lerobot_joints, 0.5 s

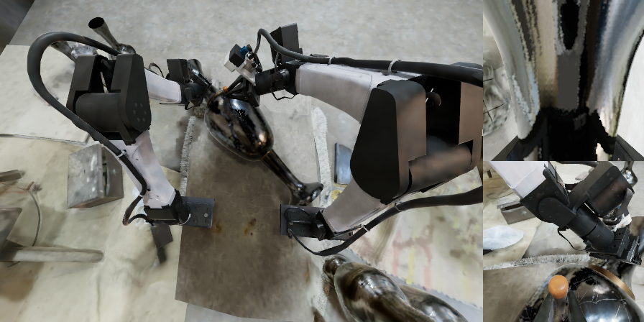R joints 22 112 76 -15 -59 -42, 368 81 303, -2 92 -39, 100 -1 -6, 11. L joints 4 126 66 13 14 -52, 516 221 131, 68 -18 -71, 52 -56 65, 70. Camera 50 1 709, 25 6 -97, 8 -100 -4
{"right_j1.pos": 22.1, "right_j2.pos": 112.2, "right_j3.pos": 76.4, "right_j4.pos": -14.7, "right_j5.pos": -58.9, "right_j6.pos": -41.7, "right_grip.pos": 12, "left_j1.pos": 3.7, "left_j2.pos": 126.4, "left_j3.pos": 66.3, "left_j4.pos": 13.4, "left_j5.pos": 13.8, "left_j6.pos": -52.4, "left_grip.pos": 76}

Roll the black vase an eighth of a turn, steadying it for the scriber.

{"right_j1.pos": 29.7, "right_j2.pos": 104.8, "right_j3.pos": 70.0, "right_j4.pos": -3.9, "right_j5.pos": -53.6, "right_j6.pos": -31.5, "right_grip.pos": 0, "left_j1.pos": 14.4, "left_j2.pos": 130.1, "left_j3.pos": 49.1, "left_j4.pos": 49.6, "left_j5.pos": 35.1, "left_j6.pos": -59.6, "left_grip.pos": 55}
